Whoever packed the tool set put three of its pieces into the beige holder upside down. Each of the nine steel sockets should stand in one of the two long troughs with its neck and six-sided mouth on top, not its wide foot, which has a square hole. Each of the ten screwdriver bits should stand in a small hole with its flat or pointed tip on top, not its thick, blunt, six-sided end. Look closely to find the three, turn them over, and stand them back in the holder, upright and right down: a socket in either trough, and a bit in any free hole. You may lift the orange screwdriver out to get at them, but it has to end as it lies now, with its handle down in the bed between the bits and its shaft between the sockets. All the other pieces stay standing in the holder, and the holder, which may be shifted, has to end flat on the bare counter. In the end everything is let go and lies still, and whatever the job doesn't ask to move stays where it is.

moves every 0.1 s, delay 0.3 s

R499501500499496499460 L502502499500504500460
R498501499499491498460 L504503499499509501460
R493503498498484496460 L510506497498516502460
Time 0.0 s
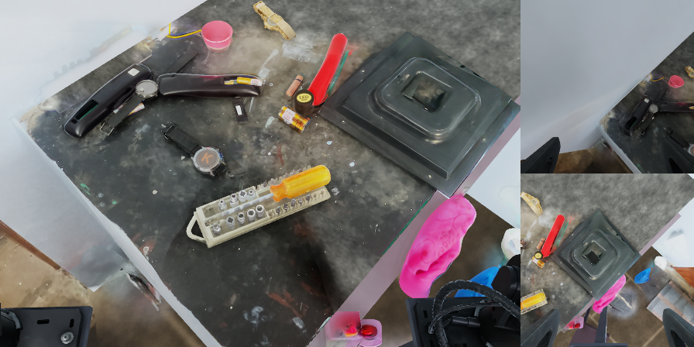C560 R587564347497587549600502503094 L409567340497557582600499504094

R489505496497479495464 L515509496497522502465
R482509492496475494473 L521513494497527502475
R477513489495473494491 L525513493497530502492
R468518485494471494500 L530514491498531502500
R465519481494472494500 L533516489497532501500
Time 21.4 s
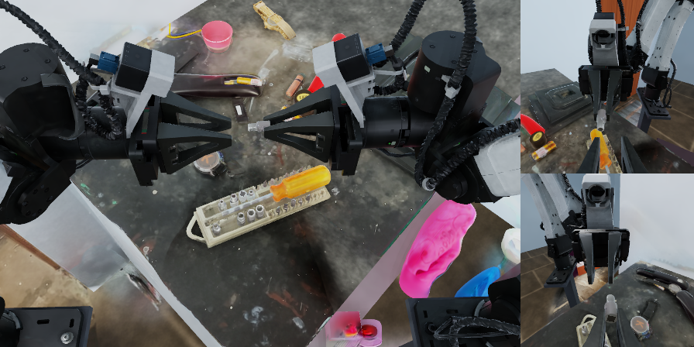C560 R503595322400505497498504600011 L495595319600504507507496400020

R503493495503499503490 L500499503502497498500
R502493496503499502490 L500500502502498498500
R501494497503499502490
R501494498
R501495499
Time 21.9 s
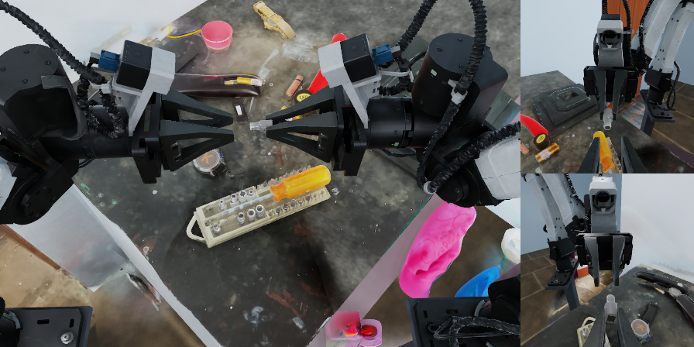C560 R504594321400503497497502600011 L495594320600502509509498400020

R501497500
R500499500
hold
hold
hold
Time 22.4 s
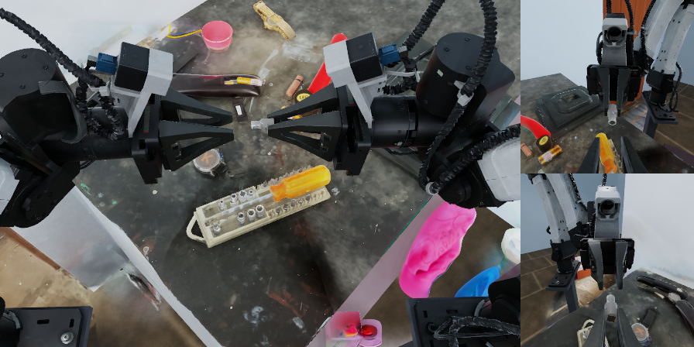C560 R504593320400501496496500600011 L495594320599500510510499401020

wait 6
L503498499
L505495498501502500500
L508495499
L509496502500502500500
L510495504500502500500
L511495507501502500500
L509492507
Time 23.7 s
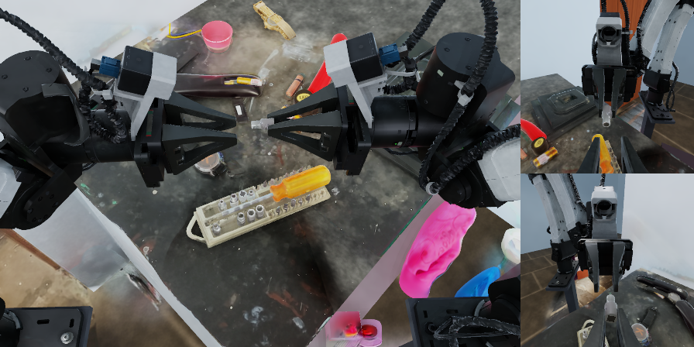C560 R504593320400501496496500600011 L497594318600501507507499400020

L509493506501502499500
L510493505
L509493505
L509491505
L508491507502501499500
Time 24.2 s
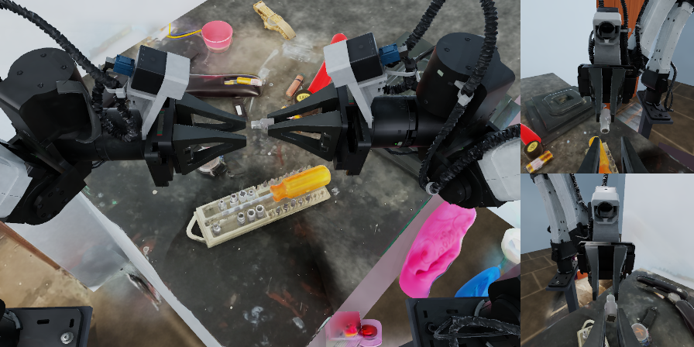C560 R504593320400502496496500600011 L500595318600502505505497400020

L507491508
L506490507
L505492505
L504493504
L504493504
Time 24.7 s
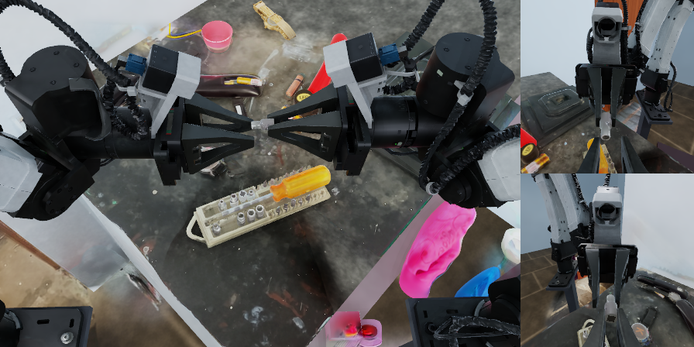C560 R504593320400502496496500600011 L501595319600502504504498400020

L503495504
L501498502
hold
hold
hold
